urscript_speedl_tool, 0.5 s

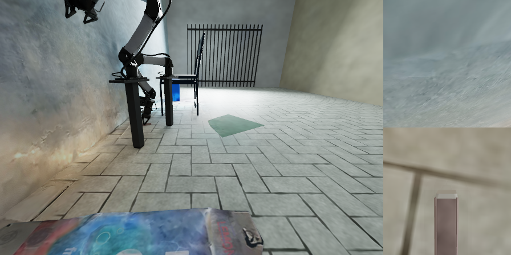R -374 397 1190, -30 95 -4, -18 -2 98, 11. L -600 -253 963, -79 55 26, 31 1 95, 92. Camera 467, 0 34 94, 100 -1 0

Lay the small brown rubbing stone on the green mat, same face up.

speedl(in_tool([-0.008, -0.014, -0.030, 0.03, -0.03, -0.12]), a=5) # right
rq_move(255) # right
speedl(in_tool([0.000, 0.000, 0.000, 0.00, 0.00, 0.00]), a=5) # left
rq_move(0) # left
